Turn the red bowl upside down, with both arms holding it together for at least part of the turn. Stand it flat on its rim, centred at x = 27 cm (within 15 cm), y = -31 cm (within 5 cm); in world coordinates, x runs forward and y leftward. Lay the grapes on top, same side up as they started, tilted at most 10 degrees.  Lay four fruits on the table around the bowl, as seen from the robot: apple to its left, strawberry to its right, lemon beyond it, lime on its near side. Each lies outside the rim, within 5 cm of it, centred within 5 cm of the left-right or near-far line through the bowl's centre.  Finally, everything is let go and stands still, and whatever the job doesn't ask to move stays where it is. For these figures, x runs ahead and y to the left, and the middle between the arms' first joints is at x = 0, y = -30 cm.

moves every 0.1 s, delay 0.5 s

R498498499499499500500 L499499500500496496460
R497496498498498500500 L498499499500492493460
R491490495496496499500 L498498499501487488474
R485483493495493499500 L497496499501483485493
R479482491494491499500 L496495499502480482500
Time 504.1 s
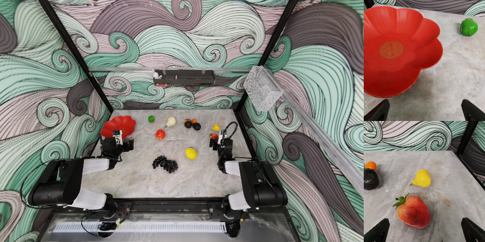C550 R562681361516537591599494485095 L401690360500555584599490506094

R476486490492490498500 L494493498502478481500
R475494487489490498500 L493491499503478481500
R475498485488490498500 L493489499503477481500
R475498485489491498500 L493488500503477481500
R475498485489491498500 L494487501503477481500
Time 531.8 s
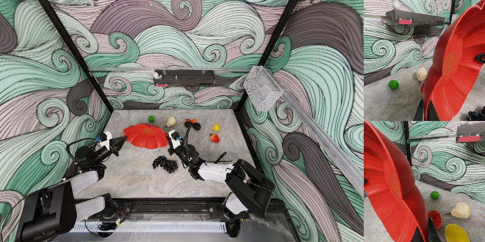C550 R476647344436496577577501564006 L421648344570497572572501430005

R497498495504497499495 L498496502503498501496
R497499496503497498495 L498497502
R497501496502497498495 L497500502
R497502497501497498495 L497500503
R497502497500497498495 L497501503
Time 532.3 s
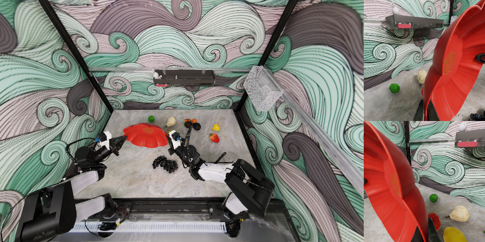C550 R477646344436493577577499564006 L421647344570495571571504430005

R497503497500497499495 L497501503
R497503497 L497501502
R498503498 L497501502
R498503498 L497501502
R498503498 L497500502
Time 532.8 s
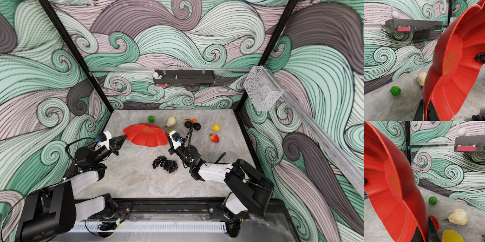C550 R477645344436491576577497564006 L421646344570494571571506430005

R498503498 L498500502
R498502498 L498500502
R498502498 L498499502
R498502498 L498499502
R499502499 L498499502
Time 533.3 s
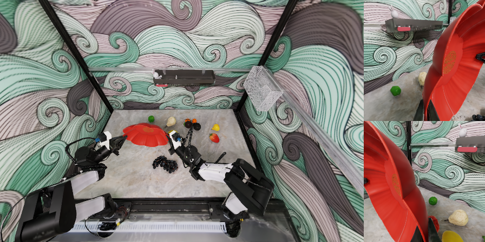C550 R477645344435491576576496565006 L421646344570494571571507430005

R498502498 L498499502
R498502498 L498499502
R499502499 L498499502
R498501499 L498499502
R498501499 L498499502
R498501499499499500540 L498498502
R499501499499499499540 L498499502
R502499502498502502540 L499497500
R508496510496508505540 L505494496503504501496
R520496501495509506540 L507493495504505502496
R530498492495510506522 L508493494504505502496
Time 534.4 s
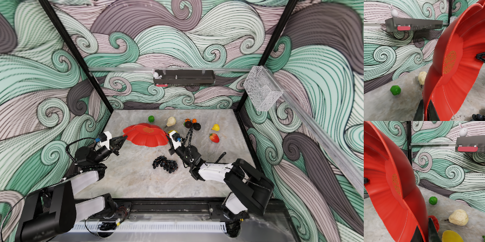C550 R476645343434491574575495566012 L421647344570495572572506431005

R539498489494509501506 L508492494507505506496
R542493494494508498500 L507491494510504510496
R538493507492506492500 L505488494514503515496
R535502517489504486500 L504487495516502519496
R525512520485502480500 L504489495517501521496
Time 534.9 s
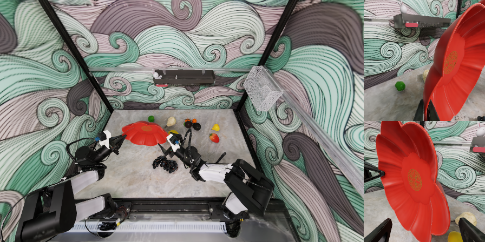C550 R476648338427494568568491573092 L419648346565496576576503435005

R514512519484500478500 L502492496517500522496
R503510510484499477500 L501497495516500522496
R497511504484499476500 L500498495516499523496
R493512498484500475500 L499500493516499523496
R491514495484500474500 L498501491516499523496
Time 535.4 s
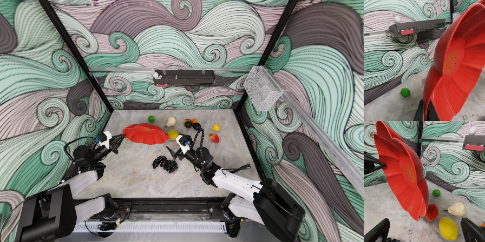C550 R486644335426503568567489573093 L420643345568494573573523435005

R491518491484501473500 L497503490516500523496
R496519490485502472500 L497504490516500523496
R502518488487503471500 L498505490516500523496
R506516487488503471500 L499505490517500523496
R511521485490503472500 L500507491517501522496
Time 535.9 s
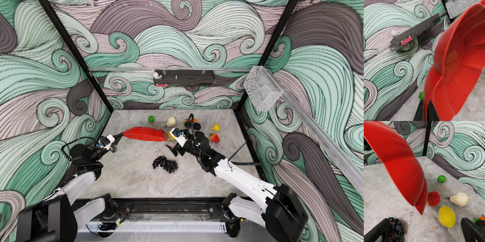C550 R481643336424534555554485583093 L419640343567496574562558447005

R514527485491503472500 L501510492516501522496
R518539487493503474500 L502514493515501521496
R519544490495503476500 L502516494514500520496
R518537496498505481500 L503516494510500516496
R518539498499505483500 L502515495509500515496
